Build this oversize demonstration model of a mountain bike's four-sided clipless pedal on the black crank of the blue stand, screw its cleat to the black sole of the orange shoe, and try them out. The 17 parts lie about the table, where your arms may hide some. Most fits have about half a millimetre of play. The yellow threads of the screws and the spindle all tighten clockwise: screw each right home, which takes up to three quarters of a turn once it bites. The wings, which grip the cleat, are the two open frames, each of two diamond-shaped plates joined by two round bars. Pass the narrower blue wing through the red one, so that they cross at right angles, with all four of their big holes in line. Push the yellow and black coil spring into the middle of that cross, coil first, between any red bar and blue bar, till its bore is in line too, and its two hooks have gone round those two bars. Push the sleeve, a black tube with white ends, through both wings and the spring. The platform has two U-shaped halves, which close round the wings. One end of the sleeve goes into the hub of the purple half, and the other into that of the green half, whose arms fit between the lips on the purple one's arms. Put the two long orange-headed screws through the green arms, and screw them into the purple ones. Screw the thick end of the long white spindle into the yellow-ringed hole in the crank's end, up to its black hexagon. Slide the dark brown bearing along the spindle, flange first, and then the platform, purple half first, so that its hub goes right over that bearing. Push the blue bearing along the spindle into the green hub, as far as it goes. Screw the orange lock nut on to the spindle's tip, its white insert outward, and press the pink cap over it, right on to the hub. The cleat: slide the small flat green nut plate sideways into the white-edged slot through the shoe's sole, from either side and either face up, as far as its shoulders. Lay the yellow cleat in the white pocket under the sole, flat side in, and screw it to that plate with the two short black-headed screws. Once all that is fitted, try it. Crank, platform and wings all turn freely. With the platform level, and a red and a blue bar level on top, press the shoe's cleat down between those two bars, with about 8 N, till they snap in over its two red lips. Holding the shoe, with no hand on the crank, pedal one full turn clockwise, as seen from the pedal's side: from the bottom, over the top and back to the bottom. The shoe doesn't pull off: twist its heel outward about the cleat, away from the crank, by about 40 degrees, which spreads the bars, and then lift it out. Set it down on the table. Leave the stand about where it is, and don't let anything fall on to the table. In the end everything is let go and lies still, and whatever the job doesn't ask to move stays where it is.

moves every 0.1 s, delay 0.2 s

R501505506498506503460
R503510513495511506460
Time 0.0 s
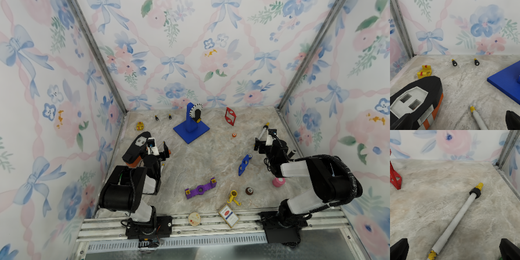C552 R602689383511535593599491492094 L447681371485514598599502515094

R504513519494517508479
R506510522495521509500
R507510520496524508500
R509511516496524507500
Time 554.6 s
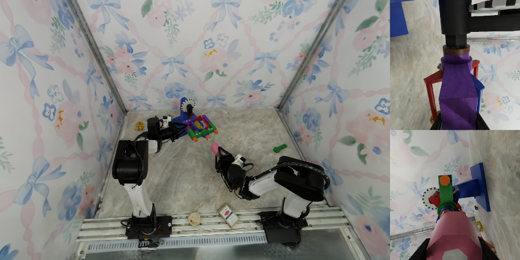C552 R530678358473510596483597485046 L489673393585517551515402508028

R492490507503500505490
R493489505503499505490
R493490504503499505490
R493490504503499505490
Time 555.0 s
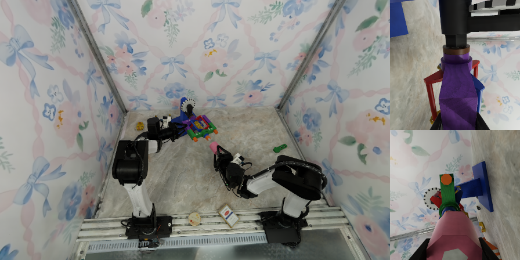C552 R528678360473509596481597486046 L489673393585517551515402508028

R493490504503499505490
R494491503502499504490
R496493502502500503490
R498496501
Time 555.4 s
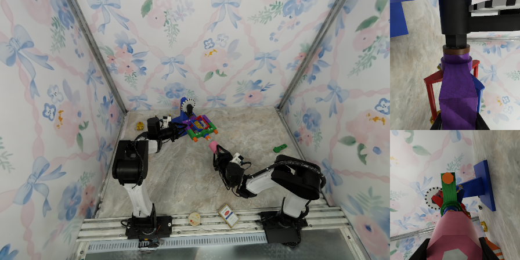C552 R527676361473508596480597486046 L489673393585517551515402508028

R499498500
hold
hold
hold
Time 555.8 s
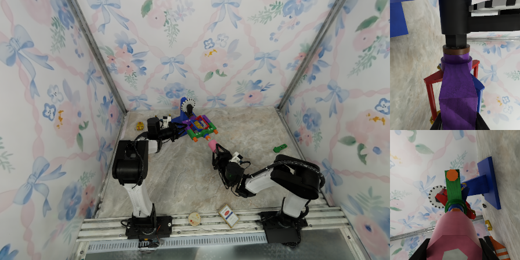C552 R527675361473506596477597488046 L489673393585517551515402508028

R498501503
R496501507
R494501511
R495502513
R495502513
R494504512
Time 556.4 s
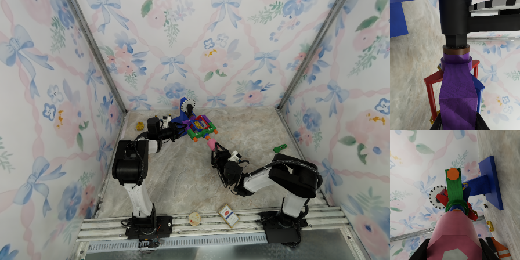C552 R525674363473505596476596489046 L489673393585517551515402508028

R494505511499498498490
R494506511499498497490
R494506512498498497490
R493505512499499497490
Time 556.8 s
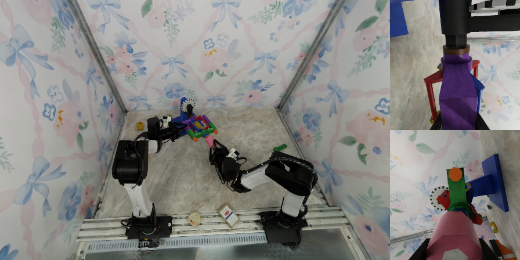C552 R523674367473504596474596489046 L489673393585517551515402508028

R494505510499499497490
R496506507499499497490
R498505505498499497490
R498505505498499497490
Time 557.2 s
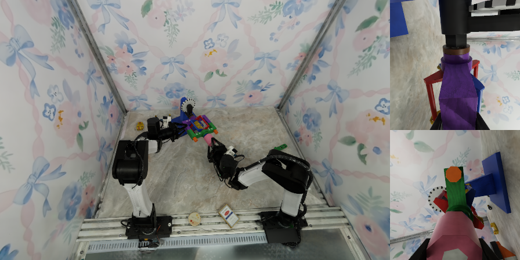C552 R521674370473504596474596489046 L489673393585517551515402508028

R497505505498499497490
R497505505499500497490
R498505505
R498504506
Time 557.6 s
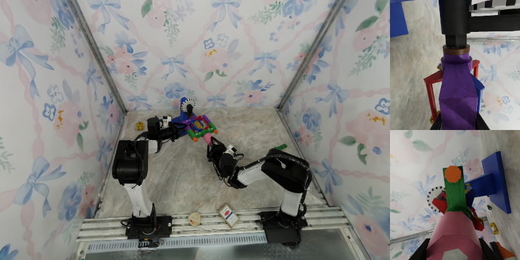C552 R520674372472504596475596489046 L489673393585517551515402508028

R499503506
R498503506
R498504505
R497503506
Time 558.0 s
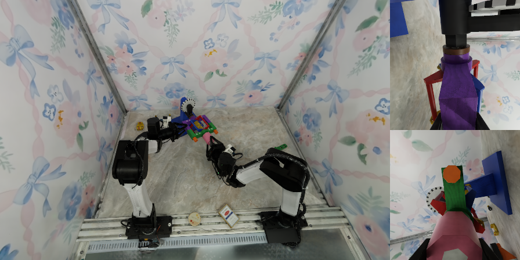C552 R520674373472504596475596489046 L489673393585517551515402508028

R497504506
R497504506
R497503506
R497503506
R497503506
R497504506
R497503506
R497503506
R497503506
R497504506
R498504506
R497503506
R497504506
R497503506499499498490
R497502506
R497502506498499499490
R497502507
R497503507
R497504506
R497505506
R497506506
R497506507
R497506506
R497506506
R497506507
R497506507
R497506506
R497506506
R497506507
R497506507
R497506506
R497506507
R497506507
R497506507
R497505507
R497504507
R497503507
R497503507
R497504507
R497505508
R497506507
R497507507
R497507507
R497507508
R497507507
R496506507
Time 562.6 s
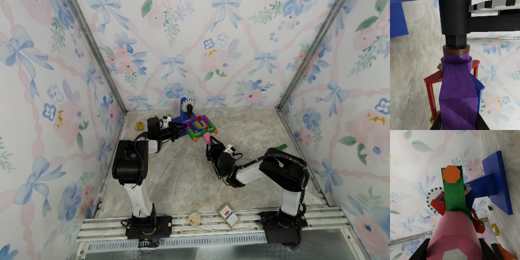C552 R520674373473504596474596489046 L489673393584517551515402508028

R497506507
R497506507
R497506507
R497507507
R497506507
R497506507
R497506507
R497507507
R497506507
R497505508
R496504508
R496504508
R496503508
R496504508
R496505508
R496506508
R496507508
R496507508
R496507508
R496507508498498499490
R496507508498498499490
R496507507498498499490
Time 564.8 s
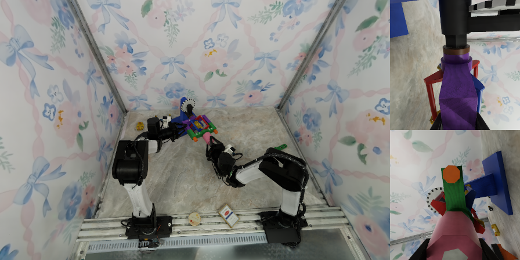C552 R520675373473504596474596489046 L489673393584517551515402508028

R496507507498498498490
R496507507498498498490
R496507507498498498490
R496507507498498498490
R496507507498498498490
R496507507498498498490
R496506507498498498490
R496507507498498498490
R496506508498498498490
R496505508498498498490
R496504509498498498490
R496503509498498499490
R496503509498498499490
R496503509498498499490
R496504509498498499490
R496505509498498498490
R495506509498498498490
R495507509498498498490
R495507509498498498490
R496507509498498498490
R496507509498498498490
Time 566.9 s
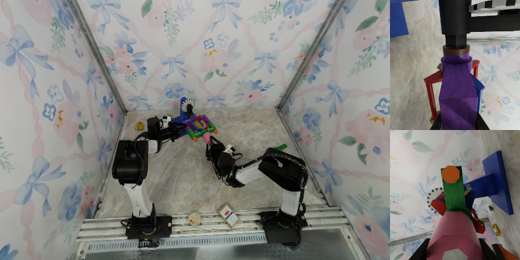C552 R520675373473503596473596489046 L489673393584517551515402508028

R496507509498498498490
R496507509498498498490
R496507509498498498490
R496507509498498498490
R496507508497498498490
R496507508497498498490
R496507509497498498490
R496507509498498498490
R496507509498498497490
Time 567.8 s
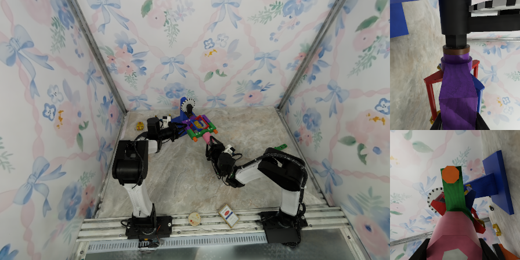C552 R520675373473503596472596489046 L489673393584517551515402508028

R496506508498498497490
R496506509497498498490
R496505509497498498490
R496504510497498498490
R496503510497498498490
R495503510497498498490
R496503510497498498490
R495504509497497498490
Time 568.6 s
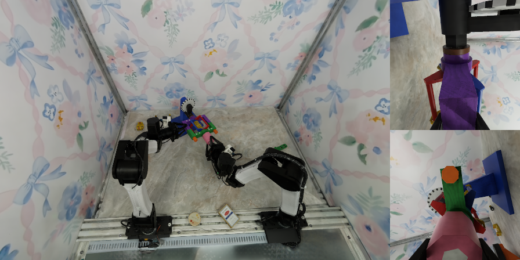C552 R520675373473503596472595489046 L489673393584517551515402508028

R495505509498497498490
R495506509498497497490
R495507509498497497490
R495507508498497497490
R495507509498497497490
R495507509498497497490
R495507508498497497490
R495507509498497497490
R495507509498497497490
R495507509498497497490
R495507508498497497490
R495507508498497497490
R495507509498497497490
R495507509498497497490
R495507508498497497490
R495507509498497497490
R496506507498497498490
R497506504498497498490
R498506503497497498490
R499505501497497498490
R500505499497497498490
R501505497497497498490
R501505498497497498490
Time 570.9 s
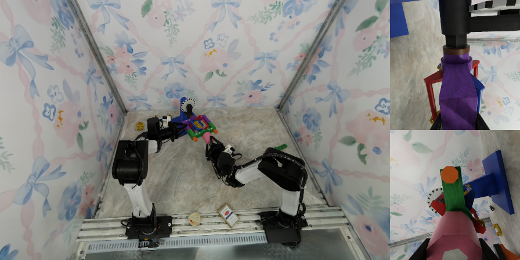C552 R520675373473503596471595489046 L489673393584517551515402508028

R501505498497497497490
R502504498498498498490
R503502498
R504501498
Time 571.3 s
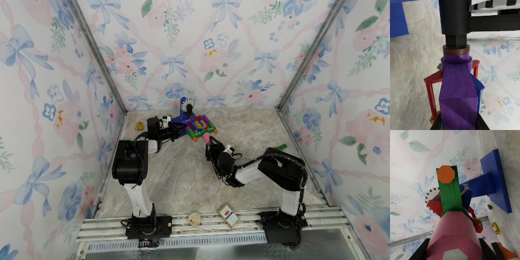C552 R519676373472505596472595487046 L489673393584517551515402508028

R504501498
R504500498
R502498499
R501498499
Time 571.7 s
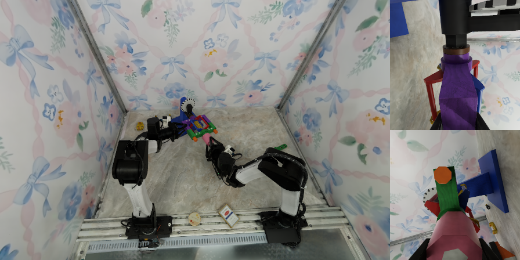C552 R519676373471506596473595486046 L489673393584517551515402508028

hold
hold
hold
hold
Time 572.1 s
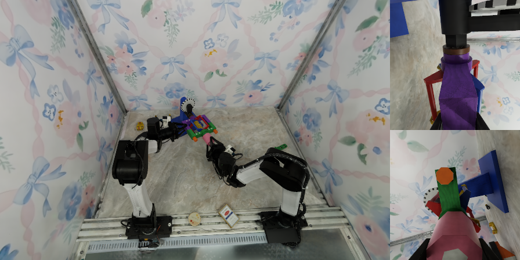C552 R520676373471506596473595486046 L489673393584517551515402508028

hold
R500499502
R500499504
R499499505
R498498505
R497498505
R496497505
R495497507
R495497507
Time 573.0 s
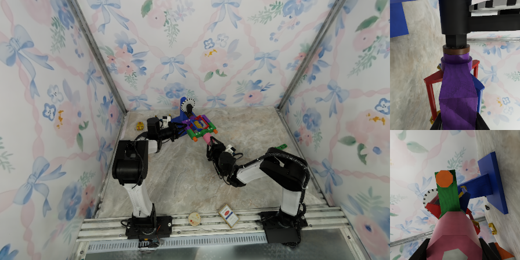C552 R520676374471507596474595486046 L489673393584517551515402508028

R495497507
R496498506
R496498505
R496498506
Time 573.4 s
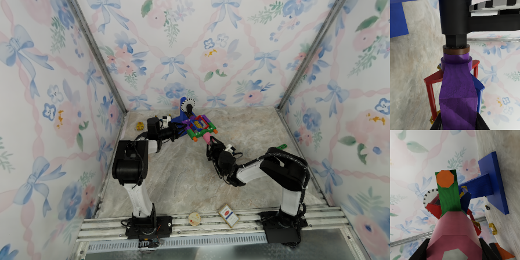C552 R520676374471507596474595486046 L489673393584517551515402508028

R496498506
R496498505
R496498505
R496498505
R496498505
R496498505
R496498505
R496498505
R496498505
R495499503502500501490
R495499501504500502490
R496500501505500503490
R496501499506500503490
R496501498507500503490
R497501497507499503490
R497501498506499502490
